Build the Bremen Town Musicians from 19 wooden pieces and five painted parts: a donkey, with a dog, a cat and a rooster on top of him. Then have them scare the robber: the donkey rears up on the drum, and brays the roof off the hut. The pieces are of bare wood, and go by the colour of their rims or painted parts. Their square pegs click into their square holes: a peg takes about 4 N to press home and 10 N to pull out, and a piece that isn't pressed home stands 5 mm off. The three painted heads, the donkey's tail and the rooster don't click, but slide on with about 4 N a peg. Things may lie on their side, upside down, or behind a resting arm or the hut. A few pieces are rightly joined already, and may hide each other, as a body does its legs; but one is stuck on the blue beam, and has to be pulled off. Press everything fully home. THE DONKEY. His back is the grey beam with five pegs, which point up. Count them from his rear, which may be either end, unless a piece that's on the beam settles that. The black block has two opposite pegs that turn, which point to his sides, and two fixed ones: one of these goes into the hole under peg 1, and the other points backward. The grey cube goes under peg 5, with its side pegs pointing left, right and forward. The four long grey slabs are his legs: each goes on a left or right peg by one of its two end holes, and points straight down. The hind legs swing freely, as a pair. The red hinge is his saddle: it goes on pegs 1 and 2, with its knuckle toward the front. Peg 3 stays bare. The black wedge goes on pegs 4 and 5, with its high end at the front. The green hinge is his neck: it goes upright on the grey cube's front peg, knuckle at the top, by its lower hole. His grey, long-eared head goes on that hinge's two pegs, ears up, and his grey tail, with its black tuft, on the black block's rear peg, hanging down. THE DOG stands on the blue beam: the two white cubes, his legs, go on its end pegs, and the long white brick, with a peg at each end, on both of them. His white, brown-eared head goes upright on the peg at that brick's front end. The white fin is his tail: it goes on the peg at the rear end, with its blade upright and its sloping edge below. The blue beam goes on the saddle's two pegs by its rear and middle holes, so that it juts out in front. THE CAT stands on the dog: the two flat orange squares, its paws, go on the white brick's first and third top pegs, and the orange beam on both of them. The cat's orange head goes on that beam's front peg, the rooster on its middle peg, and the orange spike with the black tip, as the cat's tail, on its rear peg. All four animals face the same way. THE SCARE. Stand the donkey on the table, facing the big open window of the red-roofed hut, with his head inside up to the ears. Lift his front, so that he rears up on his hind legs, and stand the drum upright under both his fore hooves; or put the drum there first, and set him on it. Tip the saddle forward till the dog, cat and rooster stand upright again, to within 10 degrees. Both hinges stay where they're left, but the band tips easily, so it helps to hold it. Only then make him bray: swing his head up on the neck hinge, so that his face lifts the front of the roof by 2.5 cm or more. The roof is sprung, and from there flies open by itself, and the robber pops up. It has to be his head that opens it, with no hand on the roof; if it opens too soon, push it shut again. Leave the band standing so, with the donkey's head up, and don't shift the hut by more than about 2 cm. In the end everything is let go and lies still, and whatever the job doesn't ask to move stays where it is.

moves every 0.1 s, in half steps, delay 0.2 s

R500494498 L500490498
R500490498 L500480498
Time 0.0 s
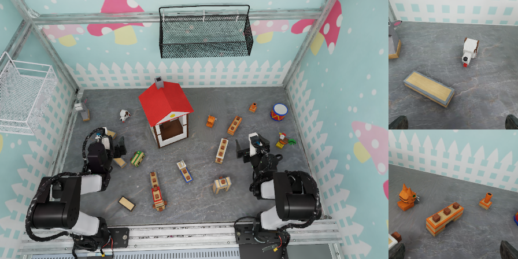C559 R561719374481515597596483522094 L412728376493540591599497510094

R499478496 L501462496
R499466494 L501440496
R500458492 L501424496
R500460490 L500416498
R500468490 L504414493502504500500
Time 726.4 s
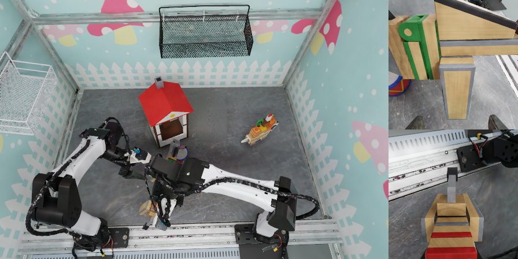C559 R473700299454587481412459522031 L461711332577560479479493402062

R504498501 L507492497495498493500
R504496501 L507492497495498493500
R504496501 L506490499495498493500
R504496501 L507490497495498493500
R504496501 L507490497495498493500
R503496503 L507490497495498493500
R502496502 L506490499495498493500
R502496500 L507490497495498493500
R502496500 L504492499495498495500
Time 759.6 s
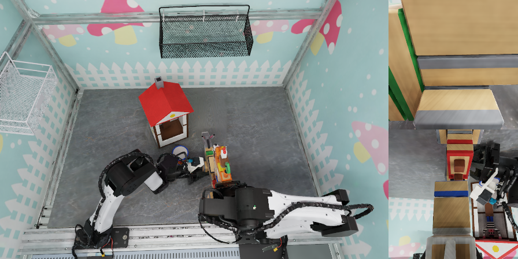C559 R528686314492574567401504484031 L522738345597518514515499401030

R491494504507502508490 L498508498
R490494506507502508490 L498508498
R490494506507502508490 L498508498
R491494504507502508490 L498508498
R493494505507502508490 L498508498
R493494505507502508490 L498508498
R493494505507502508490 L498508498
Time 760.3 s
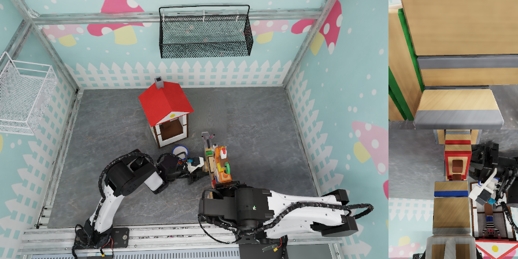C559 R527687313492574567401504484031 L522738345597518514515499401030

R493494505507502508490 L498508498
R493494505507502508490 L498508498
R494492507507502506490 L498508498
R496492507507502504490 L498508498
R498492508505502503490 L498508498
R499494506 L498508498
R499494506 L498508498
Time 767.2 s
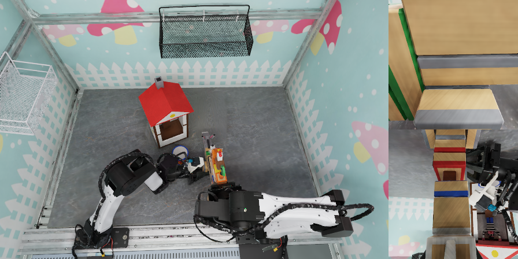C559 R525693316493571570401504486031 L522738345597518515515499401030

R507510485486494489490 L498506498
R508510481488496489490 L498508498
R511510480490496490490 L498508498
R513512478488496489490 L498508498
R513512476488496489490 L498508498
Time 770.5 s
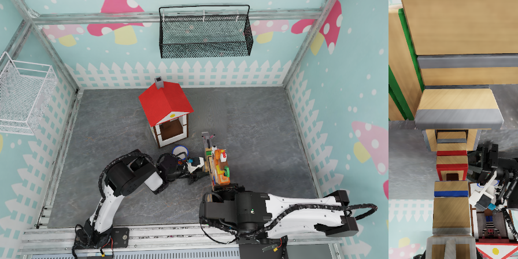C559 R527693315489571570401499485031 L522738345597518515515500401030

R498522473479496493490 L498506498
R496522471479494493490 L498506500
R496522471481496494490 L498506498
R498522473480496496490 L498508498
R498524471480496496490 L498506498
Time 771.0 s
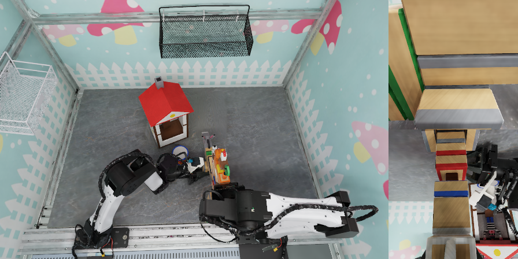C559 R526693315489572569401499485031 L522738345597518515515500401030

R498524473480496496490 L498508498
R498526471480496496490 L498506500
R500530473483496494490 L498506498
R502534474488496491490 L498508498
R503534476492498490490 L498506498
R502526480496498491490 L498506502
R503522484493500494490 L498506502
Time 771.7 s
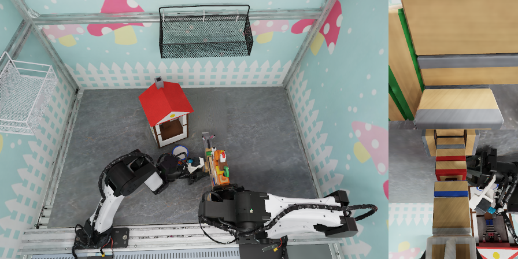C559 R526694314489572568401500485031 L522738344597518514515500401030

R503524488491500494490 L498506502
R504518493493500496490 L498506502
R505512495495500495490 L498506502
R507514495495500495490 L498506502
R506514493495500495490 L498506502
R506514493495500495490 L498506502
R505514495495500495490 L498506502
R505514495495500495490 L498506502
R505514495495500495490 L498506502
R506514493495500495490 L498506502
R505514495495500495490 L498506502
R511532486488500491490 L498508502
R515548479481498486490 L498506502
R519562471475498482490 L498506502
R520570463470496479490 L498506502
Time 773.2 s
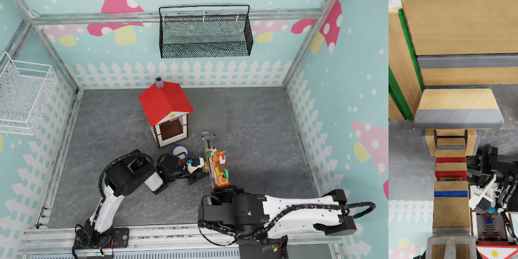C559 R526695314489571570401500485031 L522738344597518514515500401030

R520564463470496479490 L498506502
R522564464468496479490 L498506502
R523562462468496479490 L498506502
R521564460468496479490 L498506502
R519560461464496478490 L498506502
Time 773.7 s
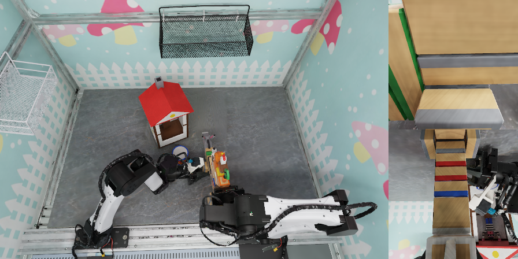C559 R527695314488570570401499484031 L522738344597517514515499401030

R517558461462496479490 L498506502
R517558461462496479490 L498506502
R517558459462496479490 L498508502
R521560460466496476490 L498506502
R527564459471498475490 L498506502
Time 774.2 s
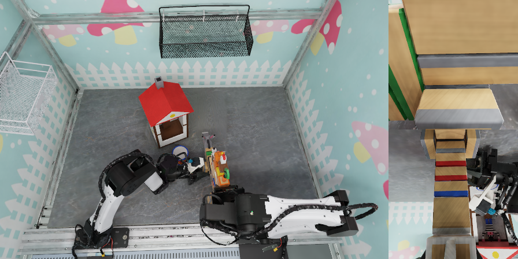C559 R527695314488571569401499484031 L522738344597517514515499401030

R525564458473498476490 L498506502
R527564461475498476490 L498508502
R517546471479500483490 L498506502
R506528481483500492490 L498506502
R504516491491500494490 L498506502
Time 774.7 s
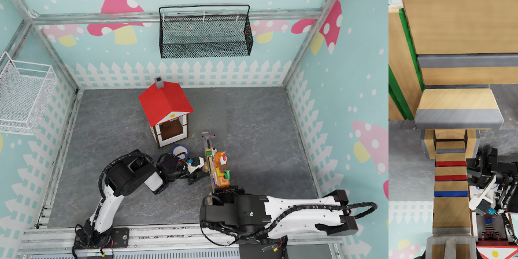C559 R527695314488570570401499484031 L522738344597517514515499401030

R502504500498502498490 L498506502
R500504498 L498508502
R501506496 L498506500
R501508496497500495490 L498508502
R503508497497500495490 L498508502
R503510497497500495490 L498506502
R503510497497500495490 L498506502
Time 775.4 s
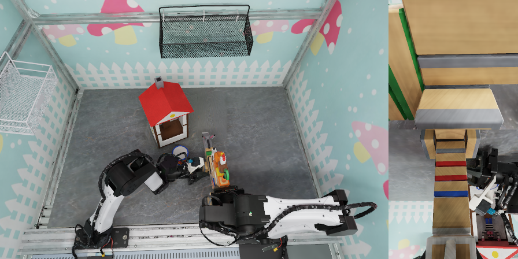C559 R526695314488570570401499484031 L522738344597517514515499401030

R502510498497500495490 L498508502
R502510498497500495490 L498508502
R503508497497500495490 L498506500
R501508496497500495490 L498506502
R501508496497500495490 L498506502
R503508497497500495490 L498506502
R503508497497500495533 L498508500
R503508497497500495533 L498506500
R503508497497500495528 L498506502
R503508497497500495500 L498506502
R503508497 L498508502
R502506498 L498506502
R502506498 L498506500
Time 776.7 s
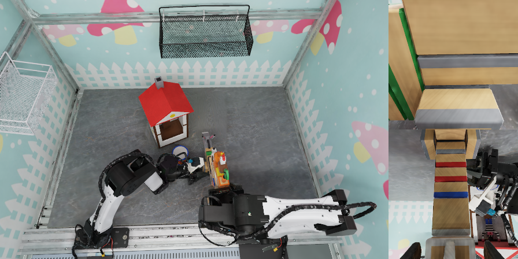C559 R526696314489570570401500484063 L522738344597517514515499401030

R502496490 L498506502
R504490482 L498506502
R505472466488500497500 L498506502
R506454452482502498500 L498506500
R509450451484494509500 L498506502
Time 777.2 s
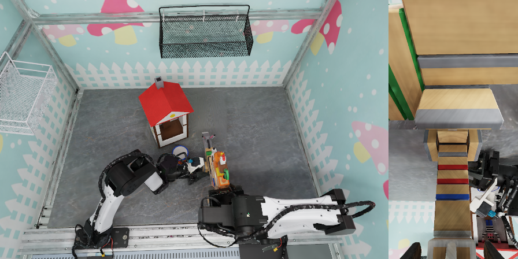C559 R526695312490571569401502484063 L522738344597517514515499401030

R518462457489486514500 L498506500
R524472464494482519500 L498506502
R519468467497478524500 L498506502
R511474476488484516500 L498508502
R505480485482492506500 L498506502
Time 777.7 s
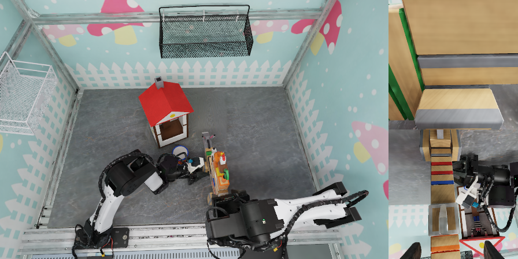C559 R526687304477574563404491475063 L522738344597517514515499401030

R503482488476496499500 L498506502
R499486485473492494500 L498506500
R499494485479490493500 L498506502
R499498485485490495500 L498506502
R499502487491490496500 L498508500
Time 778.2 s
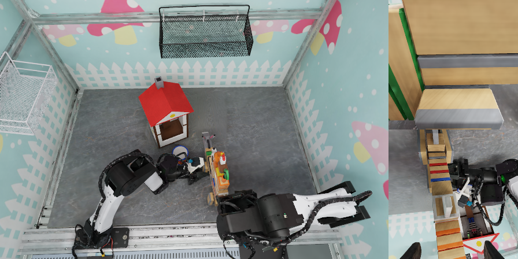C559 R528683302471579554405483473063 L522738344597517514515499401030

R498498491494494499500 L498506502
R497496493 L498506502
R497496495 L498506502
R497494495 L498506502
R497494495 L498506502
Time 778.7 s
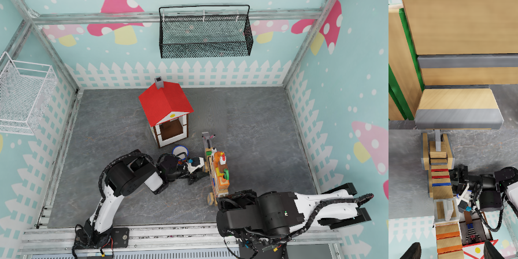C559 R528683301471581551406485471063 L522738344597518514515499401030

R497494495 L503482505505500495490
R497494495 L508456510513500488490
R497494495 L513430515520498482490
R499496496 L517406518526498473490
L517390518529498470490
L518374518532500464490
L518358518535500461490
L518358518535500461490
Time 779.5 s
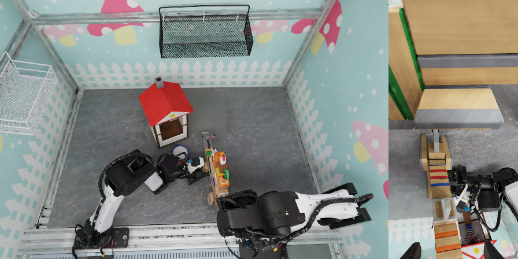C559 R528683300471582550406484470063 L522738344597517514515499401030

L518342518538500457490
L519342516538500457490
L518344518538500457490
L518344518538500457490
L519344516538500457490
L519344516538500457490
L519344516538500457490
L518344518540500458490
L518344518540500458490
L519350516538500459490
L517356516537500461490
L517356516535502461490
L517356516536502459490
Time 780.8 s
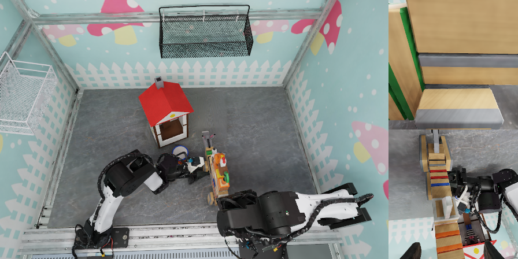C559 R528683300471582550406484470063 L522736345597517515515500401030

L517354516536502459490
L500500500500500500490
hold
L502490502
L502484502505500495490
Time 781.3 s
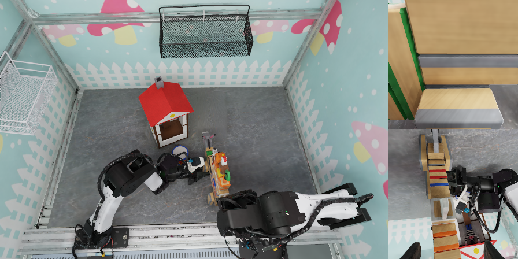C559 R528683300470582550406484470063 L522737344597518515515499401030

L502484502505500495490
L502488502503500497490
L500496500500500498490
L500500500
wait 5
R499500496494500501460 L502492500
R496498489487500503460 L503484503503500495490
R492494482478502507464 L503476503506500493490
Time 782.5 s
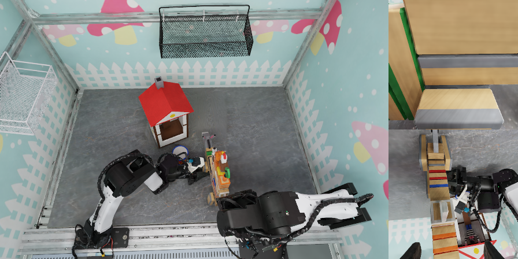C559 R528683300470582549406484470053 L522738344597519515515499401030

R489490475471502510483 L505468503506500491490
R482482471464504515491 L507462504508502490490
R477474466457506519500 L507454506509502486490
R468466466454506523500 L509446506512502484490
R464460468453506527500 L511438506512502482490
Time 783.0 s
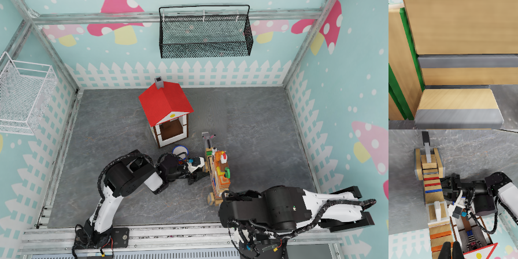C559 R528680298466586538406474476004 L522738344597519515515498401030

R459452473456506531496 L511430506515502479490
R456446476458506534500 L513422507517502477490
R453436481459506536500 L513422507517502477490
R450430487460508540500 L513422507519502478490
R449424497464508543500 L513420507519502478490
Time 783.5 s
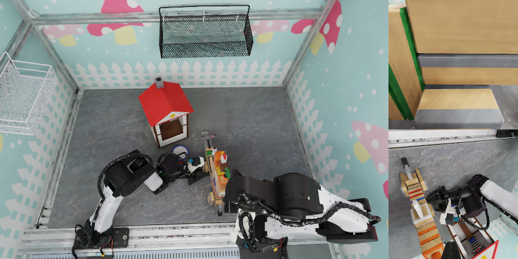C559 R524670295454587520411455494000 L522738344597519515515497401030

R450420503468508544500 L513420507519502478490
R452414514471510547500 L513420507519502478490
R453412520473510549500 L513420507519502478490
R456416533473512547500 L513420507519502478490
R458416540475514548500 L511420506519502478490
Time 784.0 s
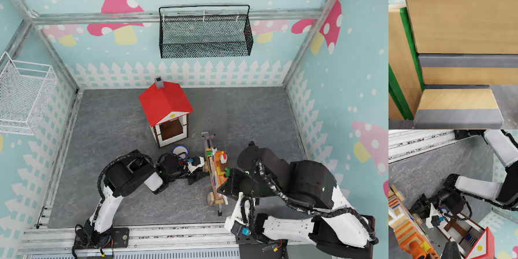C559 R518655300435575512427434518000 L522738344597519515515497401030

R463436527482506537500 L511422506519502480490
R468444534482506537500 L510424508519502480490
R475446548482512537500 L508428508517502479490
R479452549484512533500 L508434508516502481490
R482456553483512533500 L508434508516502481490
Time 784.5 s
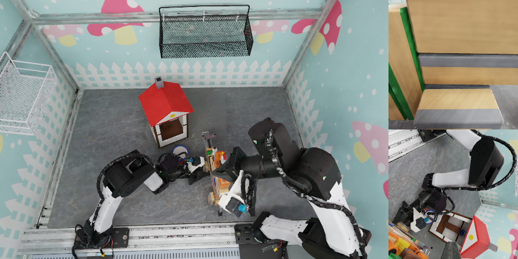C559 R515645310424564513444426536000 L522736344597518514515498401030

R487462559481514533500 L508434508516502481490
R490468555481514529500 L508434508516502481490
R493480560479514528500 L508434508516502481490
R498488565476514527500 L508436508516502481490
R500492557476512525500 L507444506514502483490
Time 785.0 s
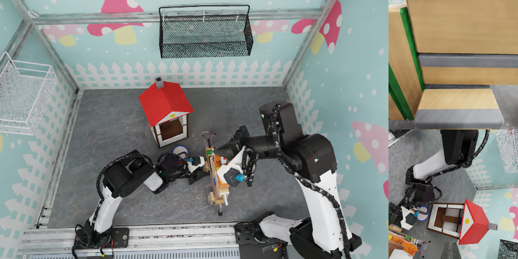C559 R516642322419556519459424550000 L522735344598517515515498401030

R503508562473512523500 L505458505511502486490
R507520563468512524500 L505470505508502492490
R507518553473512523500 L503476505506500493490
R511526554471512522500 L503478507506500493490
R512532550468512524500 L503478507506500493490
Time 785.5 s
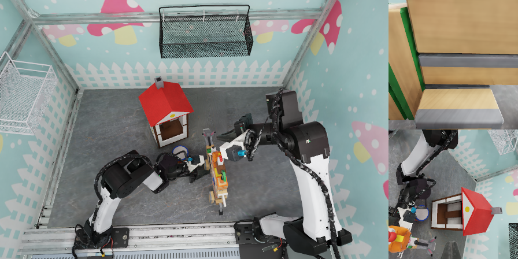C559 R520645334418552522473429565000 L523730344598512514514501401030

R509526541471510520500 L503480507506500493490
R513536542467510521500 L503480507506500493490
R514544540464510523500 L503480507506500493490
R512538531469510520500 L503480507506500493490
R512546529467510521500 L503480507506500493490
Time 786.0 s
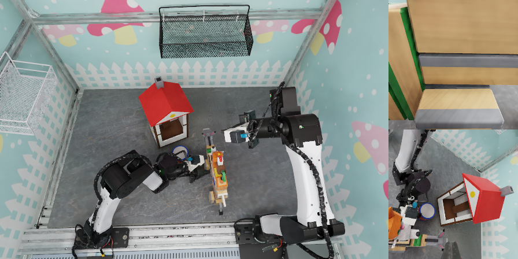C559 R525653343416550522485441579000 L523730344598512514514502401030

R513550525464510523500 L503480507505500495490
R510540519469508522500 L501486504
R509548516465510521500 L502492502
R508556512462510522500 L500496502
R507544508469508522500
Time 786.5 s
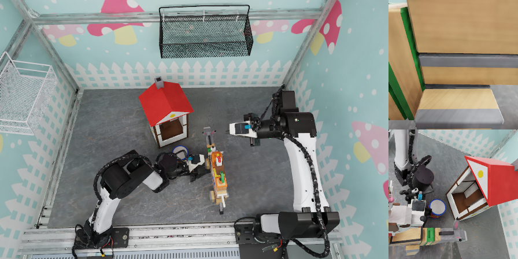C559 R529665349415550519496458590000 L524728344599509513513503401030

R507548506467510521500 L500496502
R503548503466508523500
R502546498467508521500
R501540496469508520500
R499532494471506520500
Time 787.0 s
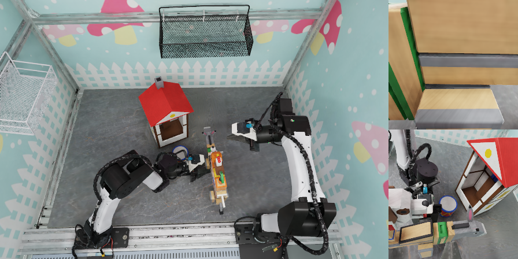C559 R532678349413548515505478597000 L524727344599509513513504401030

R498530491473506519500
R498526491475506519500
R495520493480504518500
R495514495482504517500
R493510494482504517500
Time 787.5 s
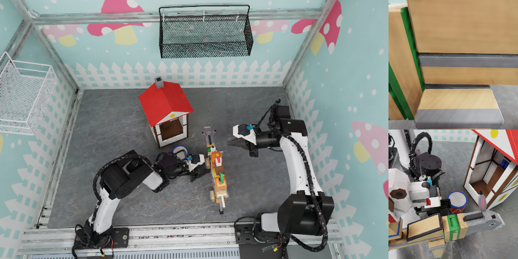C559 R533684348412547512508489599000 L524727344599508513513504401030

R493512492482504517500
R494514490480504516500
R495512493480504516500 L500500502
R495506495484504515500
R495502497486504515500
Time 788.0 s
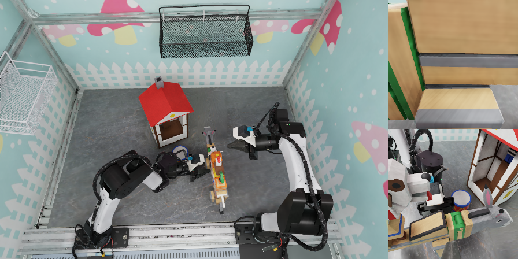C559 R533688347412546511509494599000 L524727344599508513513504401030

R495500497489504514500
R495496497489502514500 L500504500
R495496497489502514500 L500504500
R493496496489502514500 L500504500
R493496496489502512500 L500504502
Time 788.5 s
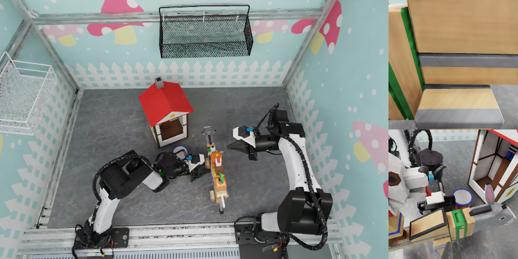C559 R534689347411545511510496599000 L524726344599508513513504401030

R493494494491502512500 L500504502
R493494494491502512500 L500504502
R493494496491502512500 L500504502
R493494494491502512500 L500504502
R493494496491502512500
R493494496491502512500
R493494494491502512500
R493494494491502512500
R493494496491502512500
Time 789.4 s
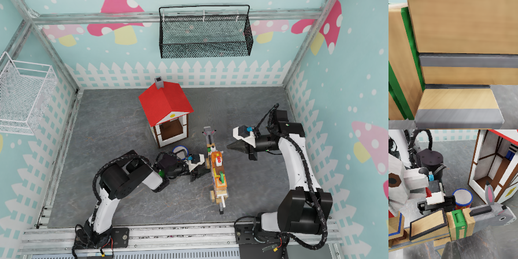C559 R534689347411545511510496599000 L524727345599509514513504401030

R493494494491502512500
R493494494491502512500
R493494494491502512500
R493494494491502512500
R493494494491502512500
R495496497491502512500
R497496497494502509500
R498498500495502505500
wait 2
